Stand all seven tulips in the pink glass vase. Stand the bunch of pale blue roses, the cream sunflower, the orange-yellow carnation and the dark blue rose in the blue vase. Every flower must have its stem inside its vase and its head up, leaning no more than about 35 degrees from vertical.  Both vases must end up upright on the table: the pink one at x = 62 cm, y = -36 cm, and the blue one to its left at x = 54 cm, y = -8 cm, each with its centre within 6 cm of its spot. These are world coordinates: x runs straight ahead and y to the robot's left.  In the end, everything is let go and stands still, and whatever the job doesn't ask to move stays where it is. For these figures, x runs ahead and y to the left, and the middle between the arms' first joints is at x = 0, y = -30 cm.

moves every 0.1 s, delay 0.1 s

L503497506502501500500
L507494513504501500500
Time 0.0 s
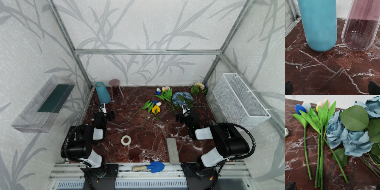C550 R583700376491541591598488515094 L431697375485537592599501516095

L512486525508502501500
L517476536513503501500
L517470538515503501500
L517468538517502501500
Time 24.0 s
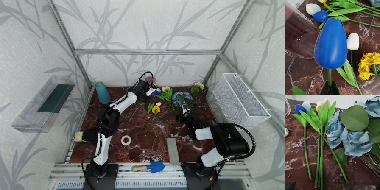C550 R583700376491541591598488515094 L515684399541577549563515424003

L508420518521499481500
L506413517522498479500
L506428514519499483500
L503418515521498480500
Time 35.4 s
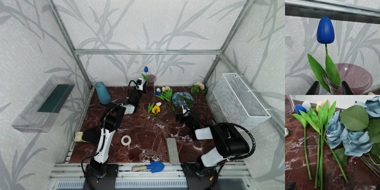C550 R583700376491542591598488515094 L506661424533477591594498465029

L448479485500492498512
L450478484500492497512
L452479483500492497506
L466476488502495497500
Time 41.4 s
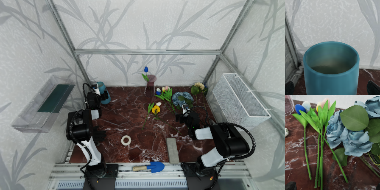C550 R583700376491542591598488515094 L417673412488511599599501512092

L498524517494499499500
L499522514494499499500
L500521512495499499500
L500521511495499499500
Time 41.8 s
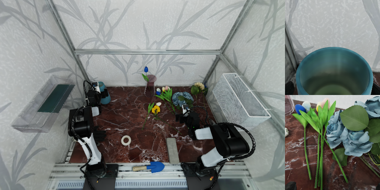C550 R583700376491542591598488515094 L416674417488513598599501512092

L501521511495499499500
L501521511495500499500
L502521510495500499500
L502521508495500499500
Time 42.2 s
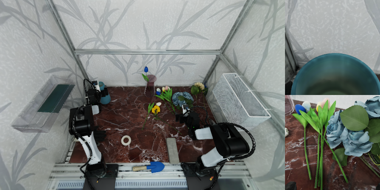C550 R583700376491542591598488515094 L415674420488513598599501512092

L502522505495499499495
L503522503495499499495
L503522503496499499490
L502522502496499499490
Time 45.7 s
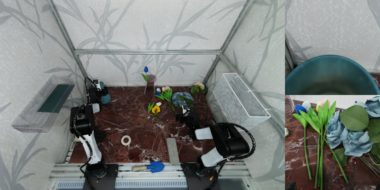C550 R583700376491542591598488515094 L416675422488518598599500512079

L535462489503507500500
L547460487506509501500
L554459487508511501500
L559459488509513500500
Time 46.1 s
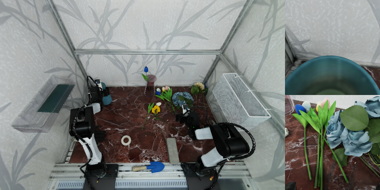C550 R583700376491542591598488515094 L421675419488525596599501513079

L560459488510514500500
L557459488511514500500
L557459487511514499500
L558458487512514499500
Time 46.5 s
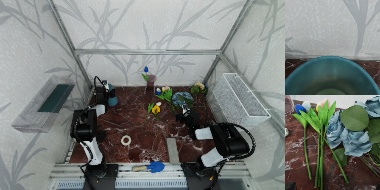C550 R583700376491542591598488515094 L437675416496527596600501503079

L558459486512514499500
L559458486512514499500
L559458485512514498500
L549458487512512498500
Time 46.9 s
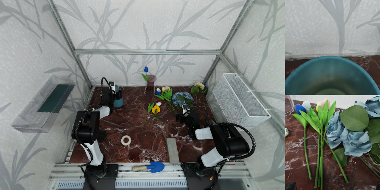C550 R583700376491542591598488515094 L450675413504527596600502496079

L544460488512511497500
L540461489512510497500
L533465491512509497500
L529469492511509497500
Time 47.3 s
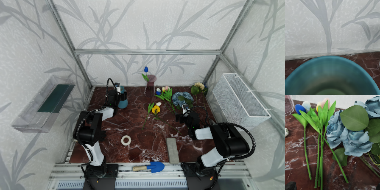C550 R583700376491542591598488515094 L460675411509526596600502490079

L523476493511508497500
L519481495510507497500
L518486496509507497500
L518491497508507497500
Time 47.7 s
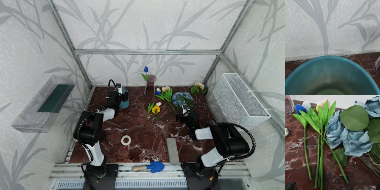C550 R583700376491542591598488515094 L462675410510524597599502489079

L518493496507508497500
L518496496506508498500
L518499495504508498500
L518502495503508499500
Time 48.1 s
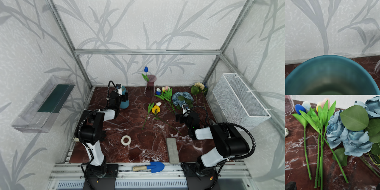C550 R583700376491542591598488515094 L462675411510519598599502490079

L518504495502508499500
L518506494501508499500
L518508494500508499500
L518507494499508499516
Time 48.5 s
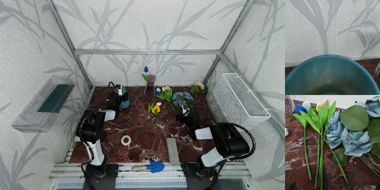C550 R583700376491542591598488515094 L462675411510515598599501490079

L518507494499508500516
L517499494501507499511
L515466500510507497500
L514465500510507497500
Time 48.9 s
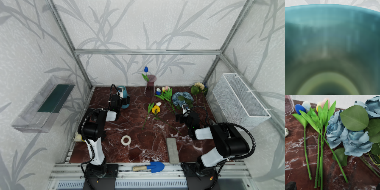C550 R583700376491542591598488515094 L463686409511526596599502488094

L514465500510506497500
L513466500510506497500
L512466500510505497500
L511467501510505497500
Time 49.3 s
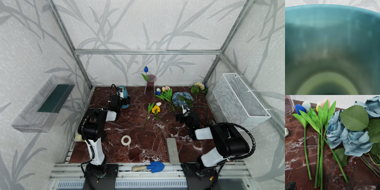C550 R583700376491542591598488515094 L464686409513526596599502486094

L506469502510503497500
L501475503509500498500
L498483504506499499500
L496490503504498499500
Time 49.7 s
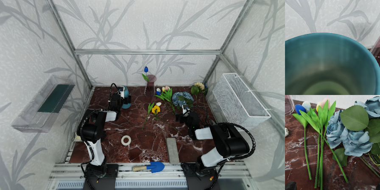C550 R583700376491542591598488515094 L468680409518520596598501481094

L496495503
L496497502
L496500502
L496502502
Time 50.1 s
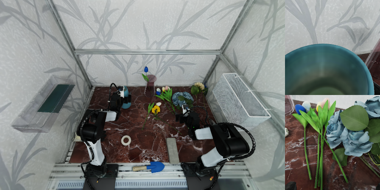C550 R583700376491542591598488515094 L468677409519516597598501481094

L496502502
L496502501
L497502501
L497502501
L497502501
L498502501
L498503500
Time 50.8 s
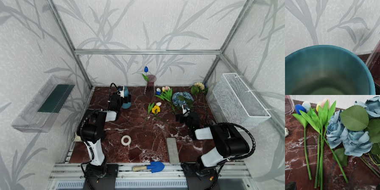C550 R583700376491542591598488515094 L468677409518516597598501482094

L499503500
L499503500
L500502500
hold
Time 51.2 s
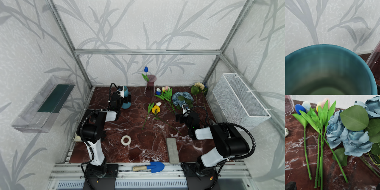C550 R583700376491542591598488515094 L468678409518517597598501482095

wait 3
R496499499497499500500 L498502497
R492498498494499499500 L497504493
R483494497488498498500 L494505481
R475489496483496497500 L492507469
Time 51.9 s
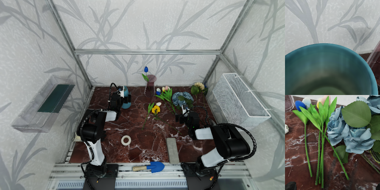C550 R582700376491545589598488516094 L467678409518518597598500482094

R473491493479497496491 L490501459502502500500
R476501487475498495491 L490491457505503499500
R482512483474499495495 L491487463506503499500
R485514480474499495485 L494483464508506498500
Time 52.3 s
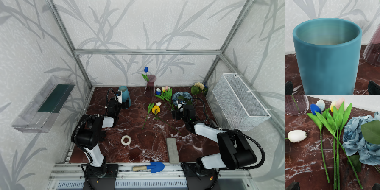C550 R572693377487556582597488523086 L464680396517519597598500482094

R485510480475499495485 L496482462508508498500
R482507482477499495492 L496484460508509498500
R481506483477498494484 L497482458508510498500
R482509481476498494485 L498481458509511498500
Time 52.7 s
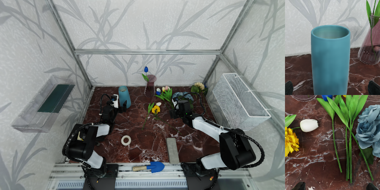C550 R565692375487571569595490529068 L461674385522512597598499478094

R484509481476499494492 L499483457508511498500
R483507480476499494485 L499484457508512498500
R482506479476498494485 L500485456508512498500
R482505479476498494492 L501487457507512498500
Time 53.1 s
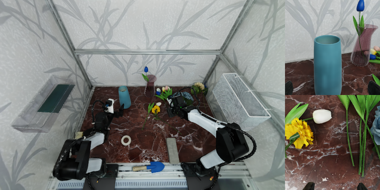C550 R558691373488583555594492534046 L458667372528502596596500472094

R481504477475498494490 L502489456506513498500
R479504475474497493490 L502491456505513498500
R482504475476497494494 L503499462502512499500
R481504472474497494500 L506506470499511499500
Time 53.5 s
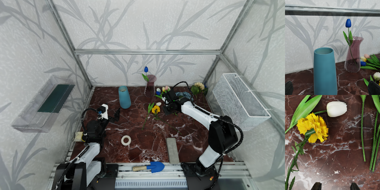C550 R550690372491592539592494538033 L456657359535488593594502465095

R482503471474497494500 L507512479496510499500
R483502474476497494500 L506516484494508499500
R486503473478497494500 L505517490494506499500
R491503473479498494500 L505518494494505499500
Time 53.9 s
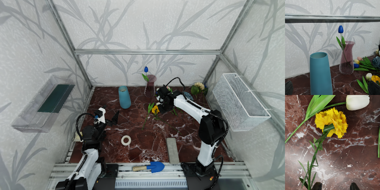C550 R542689369493597522591497542032 L456654353541485590591503459095

R493503475481499495500 L504519497494504500500
R494502476483499495500 L503518498494503500500
R495502477484499495500 L502517498494502500500
R497502479487499496500 L502517499495502500500
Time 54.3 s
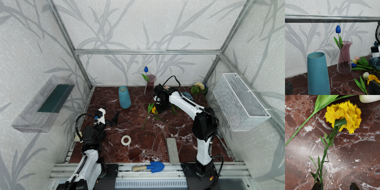C550 R538688367495599510590500544032 L457654352543485589590503457095

R497502481487499496500 L502514499496501500500
R497502481487499496500 L501509499
R494501483488498496500 L501502499
R497503482489498496500
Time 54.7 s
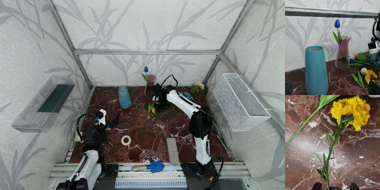C550 R536688366496600504590502545032 L457658352544489589590501456095

R500503482491499497500
R502503484492500497500
R503502486493500497500
R502502487493500497500
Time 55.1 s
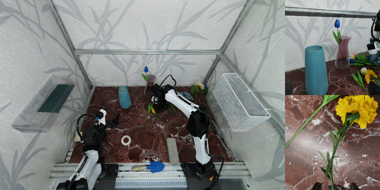C550 R535688365497600501589502545032 L457658352544489589590501456095

R502502488494500497500
R501502490495500498500
R501502492496500499500
R501501495
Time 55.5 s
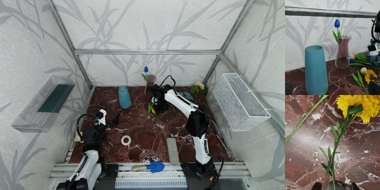C550 R536688362499600497589503545032 L457659352544489589590500456095

R501501498
hold
hold
hold
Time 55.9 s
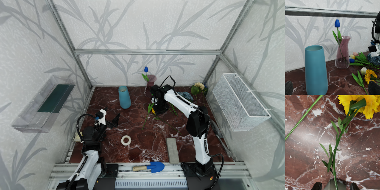C550 R536688361499600495589503545032 L457659352544489589590500456095

R500504500500499499500
R499507499
R499515497497499498500
R499522496495498496500
R500527495493498495500
R501526495494499495500
R502520495495499496500
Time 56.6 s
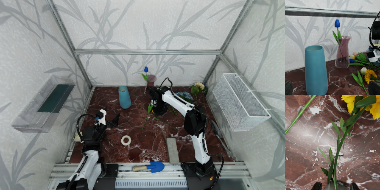C550 R535694360503599489589502546032 L457659352544489589590501456095

R502514496496499497500
R503512496497499498500
R503512496497499498500
R503512496497499498500
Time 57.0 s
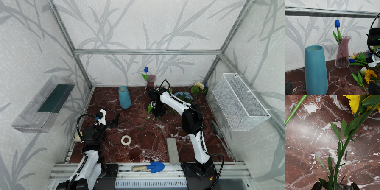C550 R536698360505599486589502546032 L457659352544489589590501456095

R502511496497499498500
R502512496497499498500
R502511496497499498500
R502508497498499498495
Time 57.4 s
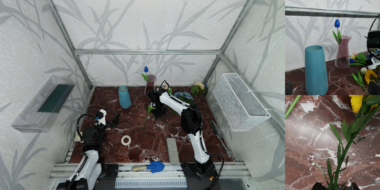C550 R536701360507598484589502546032 L457659352544489589590501456095

R502506497498499499495
R502504497499499499494
R501503497499499499494
R502503497499499499494
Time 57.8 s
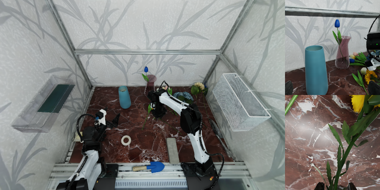C550 R536702359507598483589501546025 L457659352544489589590501456095

R502503497499499499494
R502503497499499499494
R501502498500499499494
R500501499500499500494
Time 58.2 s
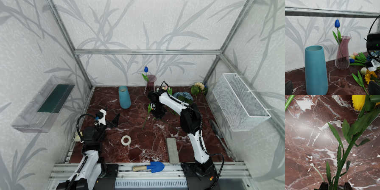C550 R536702359508598482589501546016 L457658352544489589590501456095

R500500500500499500494
R500500501501500500495
R500500502501500500495
R500500502501500500495
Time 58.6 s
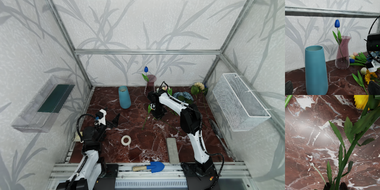C550 R536703358508598482589501546007 L457658352544489589590501456095

R500499501501500500495
hold
hold
hold
R500499500500500500507
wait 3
R500494501501500501500
R500488501502500502500
R497476502507500505500
R494464504511499508500
R487453507516498512500
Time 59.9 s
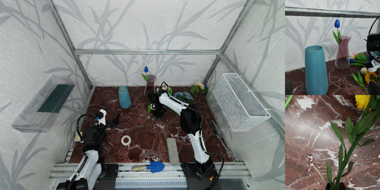C550 R536702358507598483589501546004 L457658352544489589590501456095

R480447512521497515500
R476449513522496516500
R474453514523496516500
R473454516523496517500
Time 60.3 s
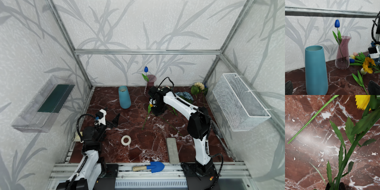C550 R531688360495600501587504549004 L457658352544489589590501456095

R472453517524496518500
R472450519525496518500
R471447520526496519500
R470444520527496519500
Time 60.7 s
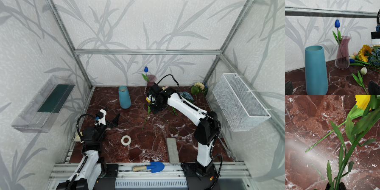C550 R524677362480596519584507554004 L457658352544489589590501456095

R470443520527496519500
R470441521528496519500
R471439522528496519500
R471437522528496520500
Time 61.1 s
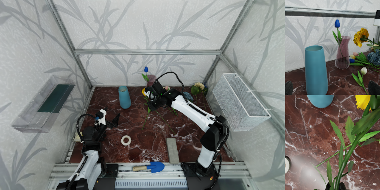C550 R517665365464586537580508560004 L457658352544489589590501456095

R471434521529496520500
R471432520529496521500
R471429519530496521500
R472427519530496522500
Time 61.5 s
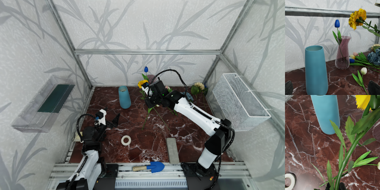C550 R509653368451571551576506565004 L457658352544489589590501456095

R472425518530496522500
R473423516531496522500
R474422515531496523500
R475421513531496523500
